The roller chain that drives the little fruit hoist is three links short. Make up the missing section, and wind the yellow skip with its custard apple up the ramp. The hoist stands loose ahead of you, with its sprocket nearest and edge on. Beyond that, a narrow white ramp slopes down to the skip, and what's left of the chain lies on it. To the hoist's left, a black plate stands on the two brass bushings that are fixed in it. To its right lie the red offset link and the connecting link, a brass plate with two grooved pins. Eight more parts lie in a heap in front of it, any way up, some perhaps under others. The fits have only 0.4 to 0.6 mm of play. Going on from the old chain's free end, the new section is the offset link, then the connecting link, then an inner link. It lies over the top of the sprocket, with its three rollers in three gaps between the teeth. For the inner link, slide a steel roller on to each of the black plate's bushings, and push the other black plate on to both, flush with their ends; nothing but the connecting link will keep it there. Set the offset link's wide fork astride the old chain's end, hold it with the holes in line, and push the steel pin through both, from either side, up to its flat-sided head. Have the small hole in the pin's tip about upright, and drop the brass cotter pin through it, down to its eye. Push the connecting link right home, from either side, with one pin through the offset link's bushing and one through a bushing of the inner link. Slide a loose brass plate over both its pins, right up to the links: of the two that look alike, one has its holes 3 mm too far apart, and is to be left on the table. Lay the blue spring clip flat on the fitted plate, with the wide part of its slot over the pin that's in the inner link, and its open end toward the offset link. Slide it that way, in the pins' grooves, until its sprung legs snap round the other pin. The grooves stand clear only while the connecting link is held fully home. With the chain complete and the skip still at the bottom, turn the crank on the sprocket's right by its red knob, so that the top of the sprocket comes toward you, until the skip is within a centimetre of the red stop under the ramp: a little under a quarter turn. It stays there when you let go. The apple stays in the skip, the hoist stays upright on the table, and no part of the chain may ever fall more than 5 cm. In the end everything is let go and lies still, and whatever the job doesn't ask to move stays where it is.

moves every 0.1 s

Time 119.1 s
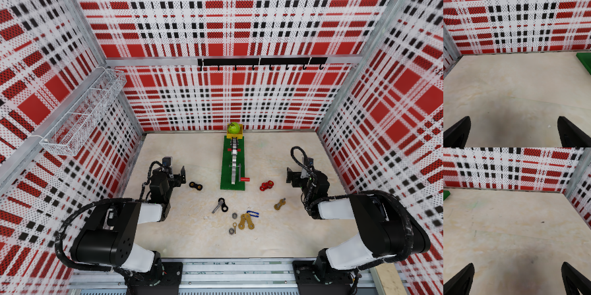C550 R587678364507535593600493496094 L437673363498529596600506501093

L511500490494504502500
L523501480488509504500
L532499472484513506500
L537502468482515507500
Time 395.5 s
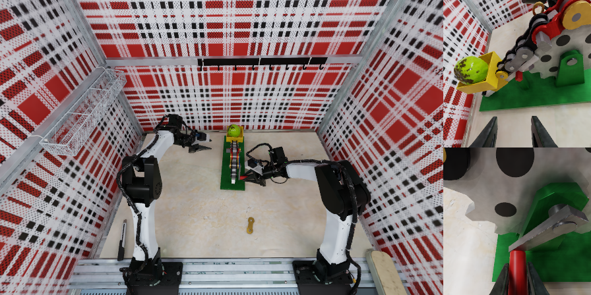C550 R520686355413549504506503600018 L481660386588544516495542409035

R513505541513508494490
R512501542514508495490
R512498542514508496490
R511495543514508497490
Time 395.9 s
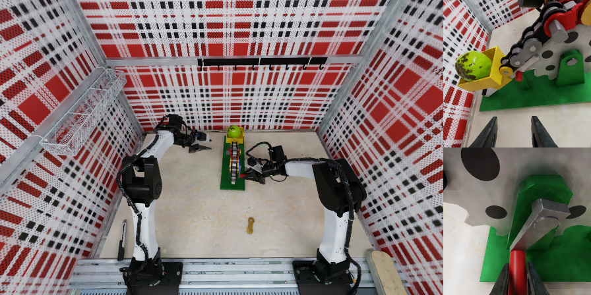C550 R520688359413549505506500600018 L481660386588544516495542409035

R511493542514507497490
R510490541514507498490
R510488538513507498490
R509486537512506500490
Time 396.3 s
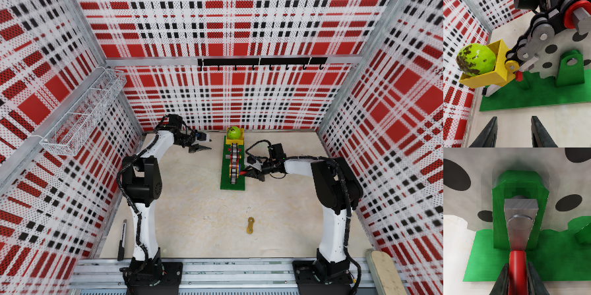C550 R520688363414550508506496600018 L481660386588544516495542409035

R509484537511506501490
R509484536512506501490
R509484536514506501490
R509484536515506500490
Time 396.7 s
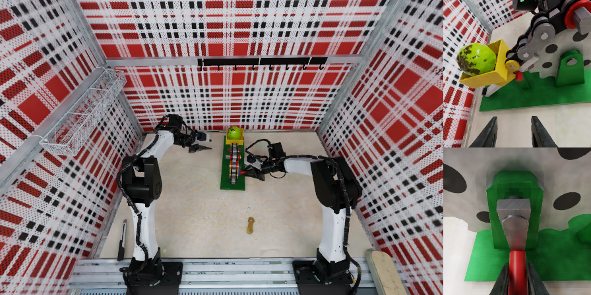C550 R520688363414550506506499600018 L481660386588544516495542409035

R509484536515506500490
R509484536515506500490
R509484536516506501490
R509484536516506501490
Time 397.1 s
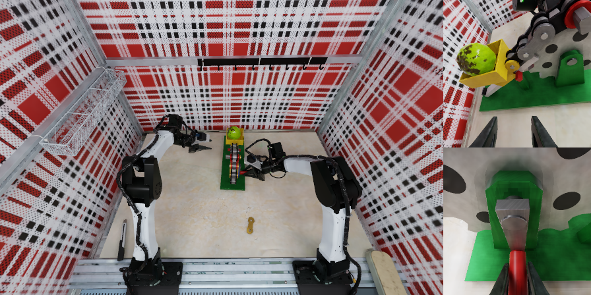C550 R520688363414550506506500600018 L481660386588544516495542409035

R509484536516506501490
R507486530513505501490
R505489525511504501490
R504491520509503502490
R502493515506502502490
R501495509504501502490
R499498504501500503490
R499498504501500503515
R500498505501500503515
R501498505502500503513
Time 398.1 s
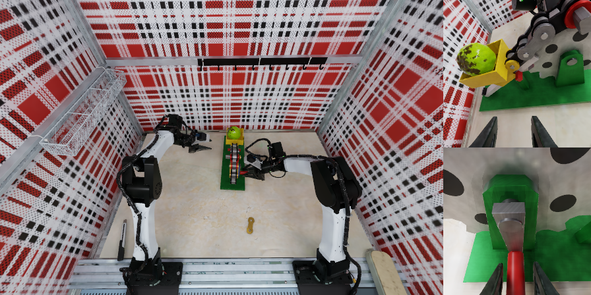C550 R520688363414550506507499600031 L481660386588544516495542409035

R501499503
hold
hold
hold
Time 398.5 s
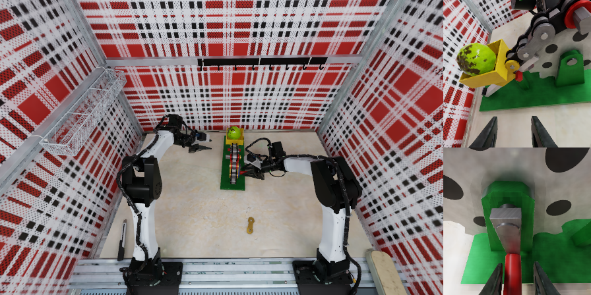C550 R520687364413549507506498600032 L481660386588544516495542409035

R501503500
R501503499
R501503499
R512497497498500500500
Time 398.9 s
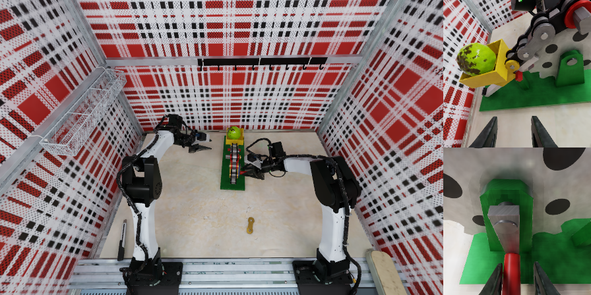C550 R520687364412548506506498600032 L481660386588544516495542409035

R523493495
R522493495
R522489493499499499500
R520485492
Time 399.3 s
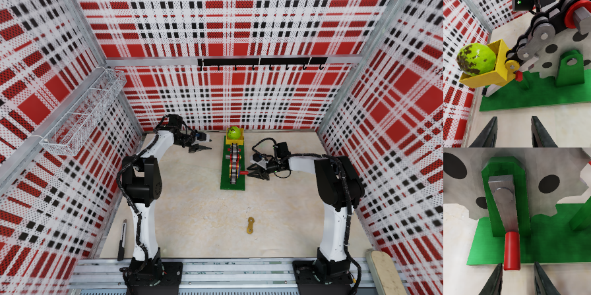C550 R527688364412548506508503600032 L481660386588544516495542409035

R520481492501497499500
R514479494503497500500
R510477495503497500500
R509477495503497501500
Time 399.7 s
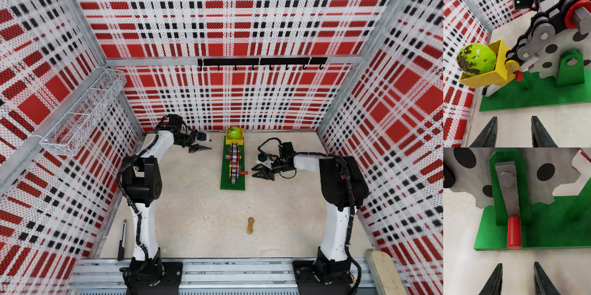C550 R532687363413548504507504600032 L481660386588544516495542409035

R509478496503498501500
R509478497504498500500
R509478496503498500500
R507478496503498500500
